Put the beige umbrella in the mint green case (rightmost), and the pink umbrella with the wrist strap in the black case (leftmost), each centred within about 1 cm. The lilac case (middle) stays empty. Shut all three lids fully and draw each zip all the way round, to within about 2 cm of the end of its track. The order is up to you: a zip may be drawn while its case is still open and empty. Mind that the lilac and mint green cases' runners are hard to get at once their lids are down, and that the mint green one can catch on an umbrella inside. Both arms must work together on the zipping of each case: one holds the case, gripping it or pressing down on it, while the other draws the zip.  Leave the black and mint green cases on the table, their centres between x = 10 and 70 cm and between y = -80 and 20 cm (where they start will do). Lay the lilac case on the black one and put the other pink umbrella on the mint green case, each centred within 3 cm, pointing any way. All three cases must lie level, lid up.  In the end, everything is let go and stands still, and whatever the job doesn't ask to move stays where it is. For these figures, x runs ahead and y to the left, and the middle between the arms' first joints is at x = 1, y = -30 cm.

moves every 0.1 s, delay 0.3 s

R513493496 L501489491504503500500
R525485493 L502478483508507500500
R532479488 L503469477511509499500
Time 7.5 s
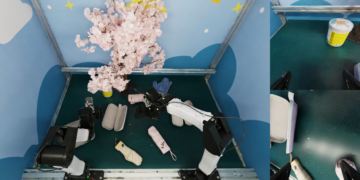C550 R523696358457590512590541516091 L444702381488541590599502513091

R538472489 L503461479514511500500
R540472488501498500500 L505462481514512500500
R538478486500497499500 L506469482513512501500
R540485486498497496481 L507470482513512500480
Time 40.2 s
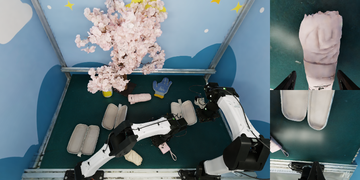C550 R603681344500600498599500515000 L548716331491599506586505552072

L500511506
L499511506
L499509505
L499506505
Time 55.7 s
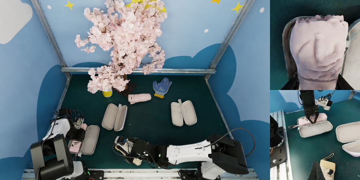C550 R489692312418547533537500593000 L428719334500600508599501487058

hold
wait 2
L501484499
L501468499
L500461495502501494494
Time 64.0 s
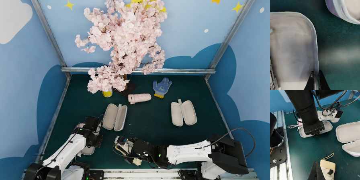C550 R489692312418547533537500593000 L456719329502597522599501487007

L505485496497505475500
L506485494496507474500
L506484494496507474500
L505484495497506473500
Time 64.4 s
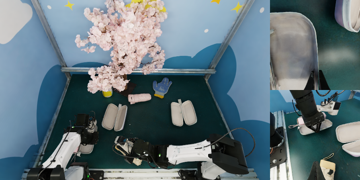C550 R489692312418547533537500593000 L454715331518596522598483493007

L504484495498506473500
L503484496499505473500
L501484497499505473500
L500484497500505473500
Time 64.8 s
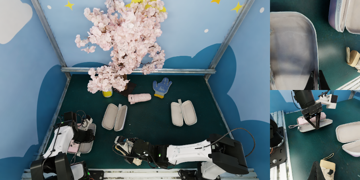C550 R489692312418547533537500593000 L453710331542589518591459493007

R487505505 L500486497500504476500
R474511511 L500488497501503479500
R463514515 L500489498501503481500
R459511517 L499489498501502481500
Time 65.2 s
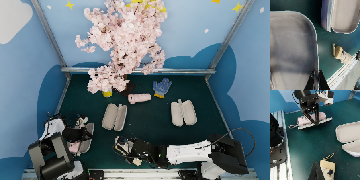C550 R489692312418547533537500593000 L451706331564576514577436494007

R459508517502499504500 L499489498500502482500
R461506515502498504500 L499490498501502483500
R471504510502498503500 L500492498501501486500
R477505507502498502500 L502493498501501490500
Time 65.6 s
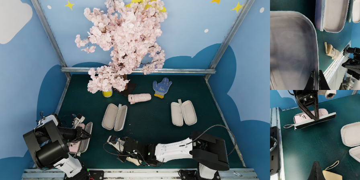C550 R477701317420549533538500592000 L449703331578562512562422495007

R480504505501499502500 L503495498501501494500
R481506504 L503495499501500496500
R484507503 L503496499501500496500
R487505502 L503495499501500496500
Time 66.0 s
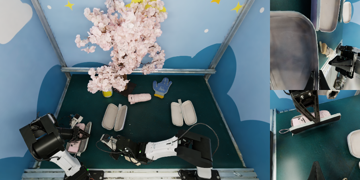C550 R470704319419548533538500593000 L448702331583555511556417494007

R488503502 L503496499501500496500
R488501502 L502496500500499497500
R489501502 L502496500500499497500
R489502502 L502496500
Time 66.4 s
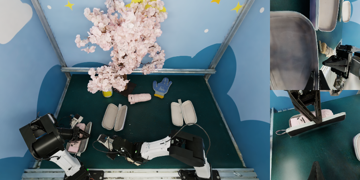C550 R466708320419548533538500593000 L448702331583554511555417493007

R490502501 L502497501
R492500501 L502497501
R495498501 L501498501
R496497501
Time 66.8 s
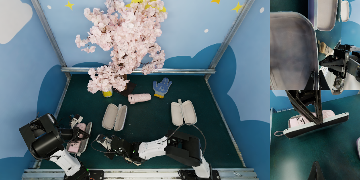C550 R464709321419548533538500593000 L448702331584553511554416492007

R496497500
R496497500
R497498500
hold
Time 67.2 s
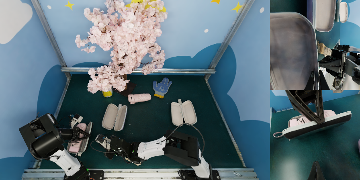C550 R463709321419548533538500593000 L449701331585552511552415493007

hold
hold
L500500500499500500524
L500500500499500500524
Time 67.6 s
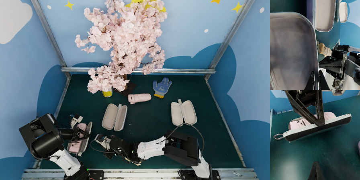C550 R462709321418547533538500593000 L449701331585551511552415493007

L500501500500500501515
hold
hold
hold
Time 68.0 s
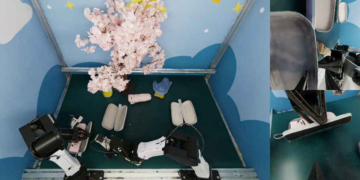C550 R462709321418547533537500593000 L449701331585551511552415494029

hold
hold
hold
hold
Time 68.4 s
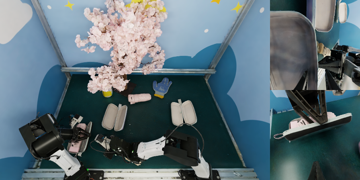C550 R462709321418547533537500593000 L449701331585551511552415494030

L489495499505493500500
L480488498508487500500
L473485497509486503500
L475484496508490505500
R489500502 L477485496502498510495
R478500503 L473487496498503516495
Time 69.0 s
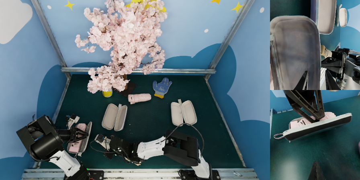C550 R462709321418547533537500593000 L444700331583552521554416495030

R470501505 L471490495494506521494
R471505504 L472494492491506522495
R473508503499500496500 L474497489489506522494
R473509501499500495500 L474498489488506522494
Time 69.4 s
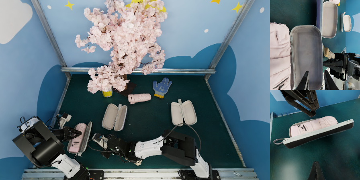C550 R457707322417544533537500593000 L436696332575560528564424493025

R474506500499500495500 L473498490488506524494
R474503499499500495500 L472498492488506525494
R474501498499500495500 L470498492488506526494
R474502498499500495500 L467498493489506526500
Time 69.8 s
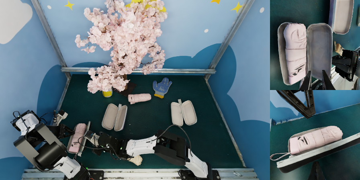C550 R444706325416543534537500593000 L426694331558579519581442493016

R474509498499500495500 L465498494490506527500
R475516498499500494500 L464497495491506527500
R485520497498500493500 L472498496494504522500
R490525497498501493500 L472497498495503521495
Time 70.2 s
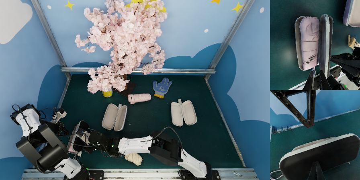C550 R435702326415541533537501593000 L420693330543590509590458493010

R493526496498501493500 L473497498495503520495
R491525497499501494500 L473496500495503520495
R495523496499501495500 L477496501497503516500
R502522495499501495500 L482496501499501512500
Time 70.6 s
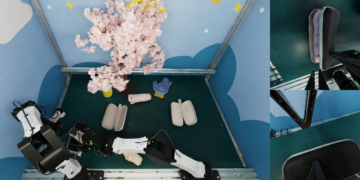C550 R428704327415542533536500593000 L414693329526597500596474490003

R506520495499501495500 L485496501500500509500
R507520495499501496500 L488496502501500507507
R508523495499501496500 L489496503501500506500
R509524495499501496500 L490496503501500506500
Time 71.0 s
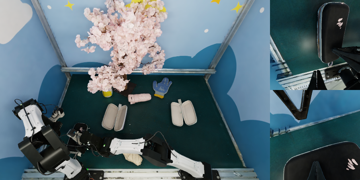C550 R425707327416543532536500593000 L411693328516599496598483488000

R509523495499501496500 L490496503501500506500
R508519496499501496500 L492497503501500505500
R508520496499501495500 L495498502501500503500
R508520496499501494500 L497499501
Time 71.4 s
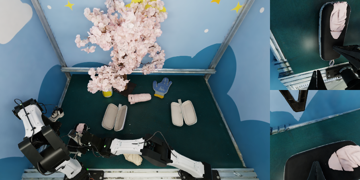C550 R426709327416543532536500593000 L409693329514599496598486488000

R508520496499501494500
R508519495499501494500
R508520496499501494500
R508519496499501494500
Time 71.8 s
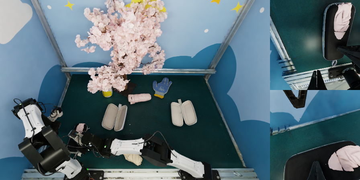C550 R426709327415542533536500593000 L408692329510599496599489488000

R508519496498500494500
R508519496498500493500
R508519496498500493500
R507518496498500493500
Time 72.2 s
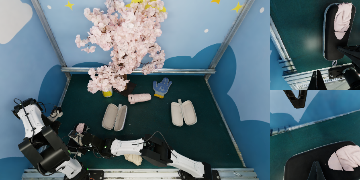C550 R426709327415540534537500593000 L408692329510599496599489488000

R507518496498500492500
R506517496498499493500
R506517496498499493500
R506517496498499493500
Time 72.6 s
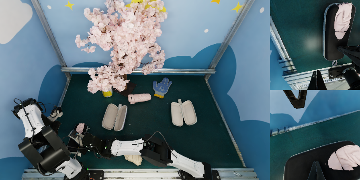C550 R426709327415540534537500593000 L408692329510599496599489488000

R506517496498499493500 L513498509501500498500
R506516496498499493500 L525496518502499496500
R506516496498499493500 L527495520503499496500
R506516496498499493500 L531494521503497494500
R506516496498499493500 L530494519503496493500
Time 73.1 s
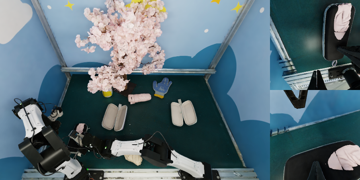C550 R426709327415540535538500593000 L409692330510599497599489487000

R506516496498499493500 L529495519502495493500
R506516496498499493500 L522497512501496494500
R506517496498499493500 L519498509501496494500
R506516496498499493500 L517499508500496495500
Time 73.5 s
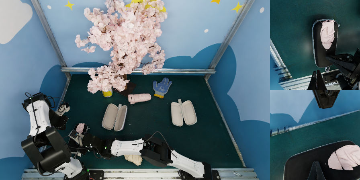C550 R426709327415540534538500593000 L417690337513599500598487485000

R506517496498499493500 L517498509500497495500
R506516496498499493500 L516498509500498495500
R506516496498499493500 L513499507500497495500
R506516496498499493500 L512501505500497496500
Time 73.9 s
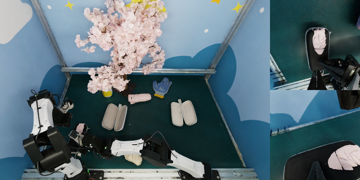C550 R426709327415540534538500593000 L422689341516599502598485487000

R506516496498499493500 L511501505499498496500
R506516496498499493500 L511501506499498496500
R506517496498499493500 L510501506500498496500
R506516496498499493500 L508502504499499496500
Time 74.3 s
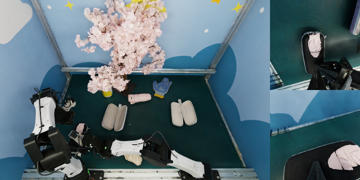C550 R426709327415540534538500593000 L426688343518598504598483488000

R506516496498499493500 L506503503499499497500
R506516496498499493500 L504503502
R506517496498499493500 L503503502
R506517496498499493500 L503503502
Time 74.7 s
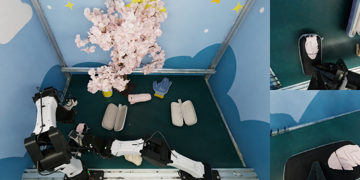C550 R426709327415540534538500593000 L428687344519598505598482488000

R506517497498499493500 L503503502
R506516496498499493500 L502503501
R506516496498499493500 L502503501
R506516496498499494500 L501503500
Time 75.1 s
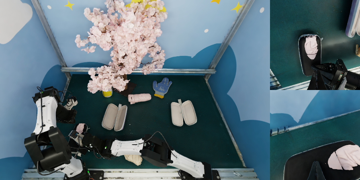C550 R426709327415540534538500593000 L428687345519598505598481488000

R506517496498499493500
R506516497498499493500
R505516497498499494500
R520572493495499478500
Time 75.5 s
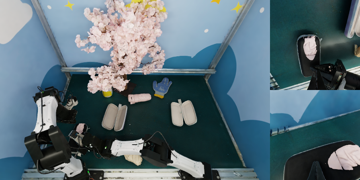C550 R426709327415540534538500593000 L429688345521598504597480489000

R534628490491499462500
R534626490491499462500
R536624490492499464500
R544624490492499464500
R545623489492499464500
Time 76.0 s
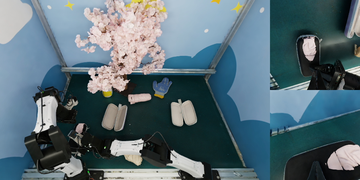C550 R425709327415541535538500593000 L429688345521598504597480489000

R545623489492499464500
R545624489492499464500
R545624489492499464500
R545624489492499464500
R545624489492499464500 L508513497496500506500
R545624489492499464500 L516525493492500511500
R545623489492498464500 L514524493492500512500
R545624489491498464500 L510524494492498517500
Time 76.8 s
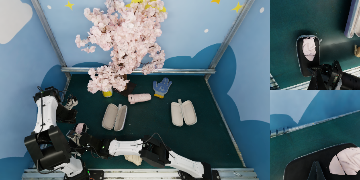C550 R424709327416541535538500592000 L429688345521598504597480489000

R545624489492498464500 L506525496493496521500
R545623489492499464500 L503521496494496518500
R545623489492499464500 L502524496494496516500
R545623489492499464500 L497526498495495516500
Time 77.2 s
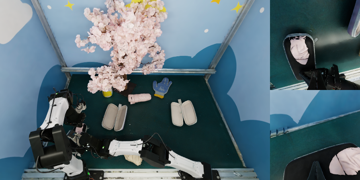C550 R424709327416541535538500592000 L437697343512599493598487486000

R545624489492499464500 L497522498496496513500
R545623489492499464500 L497522500498498509500
R545623489492499464500 L493519502501497507500
R545624489492499464500 L493520502501498505500
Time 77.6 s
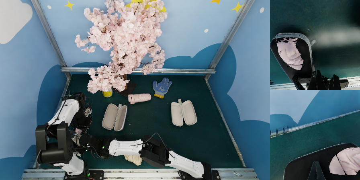C550 R424709327416541535538500592000 L441706340499599485599499487000

R545624489491498464500 L494515501501498504500
R544623489491498464500 L494512503502499504500
R545624489492499464500 L494510503502499504500
R545623489492499464500 L494510501501499504500
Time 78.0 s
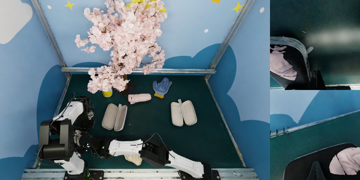C550 R424709327416541535538500592000 L442712340496598483599502488000

R545623489492499464500 L494510501500499504500
R545624489492499464500 L494510500500499504500
R545624489492499464500 L494510500500500503500
R545623489492499464500 L494509500500500503500
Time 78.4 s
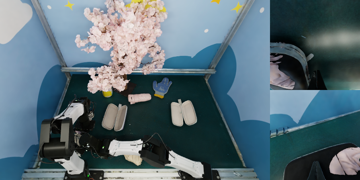C550 R424709327416541535538499592000 L442716340496599485599502489000

R545623489492498464500 L494506500500500503500
R545624489491498464500 L495503500500500503500
R545624489492498464500 L495501499500500503500
R545623489492499464500 L495500499499500503500
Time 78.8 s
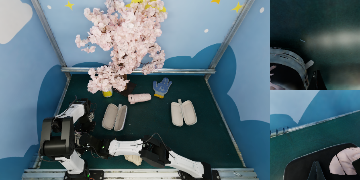C550 R424709327416541535538499592000 L441719341496599485599502489000

R545624489492499464500 L495500498499500503500
R545624489492499464500 L495500498499500503500
R545624489492499464500 L495500498499500503500
R545623489492499464500 L496500498
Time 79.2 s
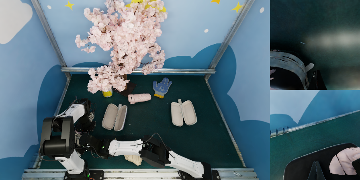C550 R424709327416541535538499592000 L441719341496599485599503489000

R545623489492499464500 L498500498
R545623489492498464500
R545624489491498464500
R545623489492498464500
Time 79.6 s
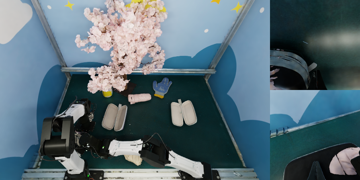C550 R424709327416541535538499592000 L440719341493599485599505489000

R545624489492499464500
R545623489492499464500
R545623489492499464500
R545624489492499464500
R545624489492499464500
R545624489492498464500
R545624489491498464500 L501500506
R545623489492498464500 L502500512
R545623489492499464500 L503499518
R545623489492499464500 L504496524
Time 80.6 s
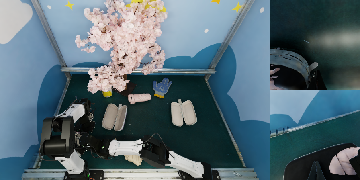C550 R424709327416541535538499592000 L440719340493598484599506489000

R545624489492499464500 L503495527504500499500
R545623489492499464500 L503496529505500499500
R545623489492499464500 L501496529505500498500
R545623489492498464500 L500497530505500496500
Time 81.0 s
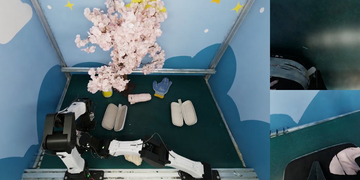C550 R424709327416541535538499592000 L441720343493598481599505489000

R545624489491498464500 L497496530506500495500
R545624489491498464500 L496497530507500494500
R545624489491498464500 L492496530508498495500
R544623489491498464500 L488496529507497496500
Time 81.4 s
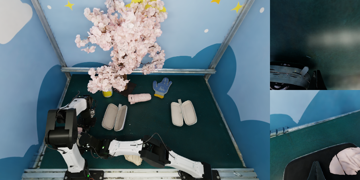C550 R424709327416541535539499592000 L440720347493598479599505489000

R545623489491498464500 L483496526507495498500
R545624489491498464500 L479496523506494499500
R545624489492498464500 L476497518505493500500
R545624489492499464500 L473497517505492501500
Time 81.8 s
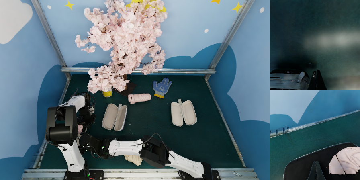C550 R423709327416541535538499592000 L440720352500598481600498493000

R546624490492499464500 L472497515505489501500
R546624491492499464500 L471498514504487502500
R546624491492499464500 L471498513504482503500
R546623492492499464500 L472499512503478504500
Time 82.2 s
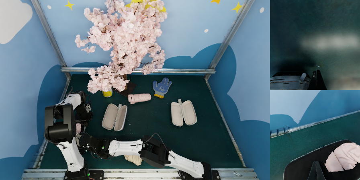C550 R423709327415540535538500593000 L436719355505598483600495501000

R547624492492499463500 L472499510502474504500
R547624492492499463500 L472499509502472504500
R547624492492499463500 L471499506501471504500
R547624493492500463500 L470499503500471504500
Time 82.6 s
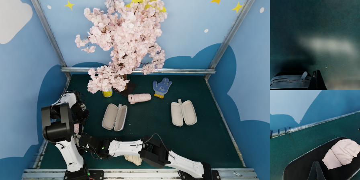C550 R423709326415540534537500593000 L432718357510598485598493518000

R547624493492500463500 L471499498499471504500
R547624494492500463500 L472500495498471503500
R548624494492500463500 L474500489497471503500
R548624494492500463500 L477500484497471502500
